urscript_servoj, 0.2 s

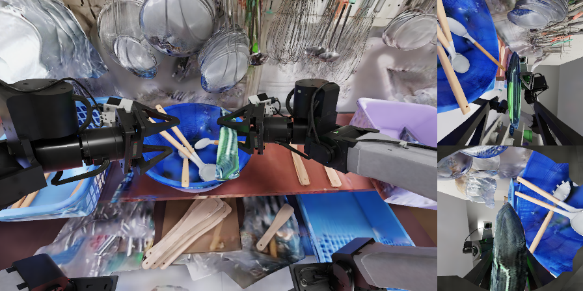R joints 24 69 43 9 -47 72, 269 -50 245, 29 94 -20, 2 -22 -98, 47. L joints -38 50 44 -12 23 -79, 216 66 276, 46 -84 -30, 7 -30 95, 73. Camera -69 -5 558, 67 -6 -74, -6 -100 3
servoj([0.4152, 1.2064, 0.7467, 0.1517, -0.8253, 1.2479]) # right
rq_move(125) # right
servoj([-0.6597, 0.8691, 0.7754, -0.2145, 0.4040, -1.3713]) # left
rq_move(52) # left

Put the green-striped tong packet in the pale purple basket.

servoj([0.2496, 1.1559, 0.8818, -0.4082, -0.9250, 0.8576]) # right
rq_move(247) # right
servoj([-0.4367, 0.8445, 0.9554, -0.7762, 0.5323, -1.0088]) # left
rq_move(50) # left
